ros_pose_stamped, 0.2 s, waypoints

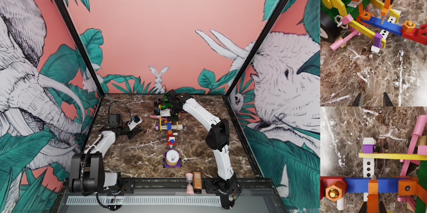R 371 -1 140, 7 28 -96, 100 4 8, 12. L 308 189 125, 40 -73 -56, -88 -48 0, 23. Camera -118 71 880, 63 -2 -77, 0 -100 2
right_pose: {position: {x: 0.3714, y: -0.0006, z: 0.1399}, orientation: {x: -0.680, y: -0.719, z: -0.126, w: 0.072}}
right_gripper: {position: 0.0117}
left_pose: {position: {x: 0.3075, y: 0.1889, z: 0.1253}, orientation: {x: 0.759, y: -0.450, z: 0.406, w: 0.238}}
left_gripper: {position: 0.0227}

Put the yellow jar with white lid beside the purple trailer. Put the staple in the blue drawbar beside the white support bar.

right_pose: {position: {x: 0.3659, y: -0.0100, z: 0.1262}, orientation: {x: -0.685, y: -0.718, z: -0.095, w: 0.085}}
right_gripper: {position: 0.0000}
left_pose: {position: {x: 0.3078, y: 0.1892, z: 0.1252}, orientation: {x: 0.760, y: -0.450, z: 0.406, w: 0.236}}
left_gripper: {position: 0.0228}
